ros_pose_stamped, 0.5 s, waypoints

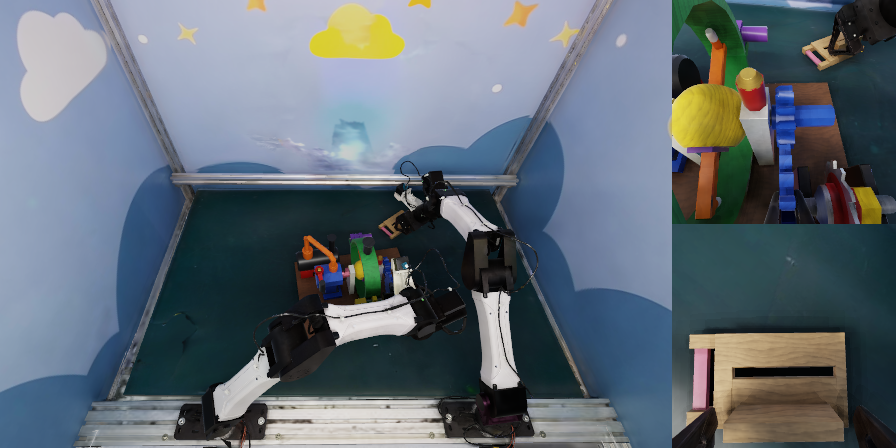R 579 -200 37, 40 30 -86, 61 -79 0, 87. L 289 -108 115, 82 13 -56, 16 -99 1, 8. Camera -132 60 879, 64 -2 -77, -1 -100 2
right_pose: {position: {x: 0.5795, y: -0.1999, z: 0.0365}, orientation: {x: -0.914, y: -0.311, z: -0.247, w: 0.083}}
right_gripper: {position: 0.0871}
left_pose: {position: {x: 0.2893, y: -0.1077, z: 0.1146}, orientation: {x: -0.879, y: -0.075, z: -0.470, w: 0.032}}
left_gripper: {position: 0.0080}

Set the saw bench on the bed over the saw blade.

right_gripper: {position: 0.0878}
left_pose: {position: {x: 0.2930, y: -0.1074, z: 0.1037}, orientation: {x: -0.880, y: -0.075, z: -0.469, w: 0.032}}
left_gripper: {position: 0.0000}
